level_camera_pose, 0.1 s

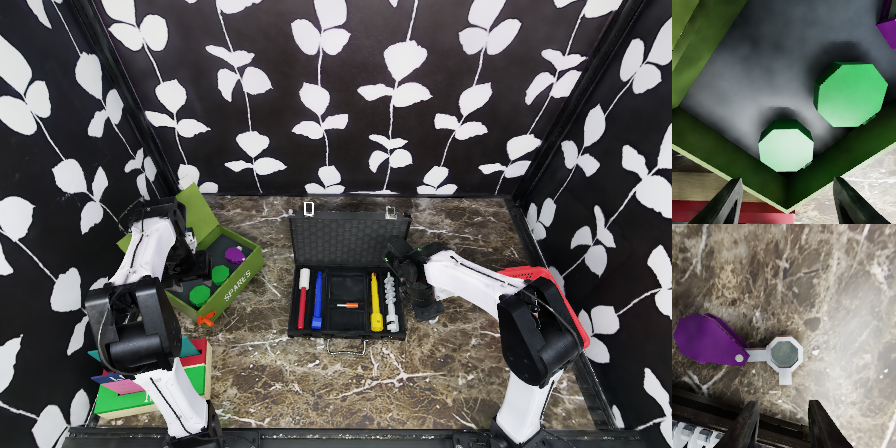R 230 831 409, 26 96 8, 29 0 -96, 33. L -338 773 447, 0 100 0, 98 0 22, 65. Camera 893, 1 77 64, 100 -1 0
R558708352526596508529500404033 L415693362500600500598500522065

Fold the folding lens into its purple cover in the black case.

R557709353525596509530501405028 L415693362500600500597500522065
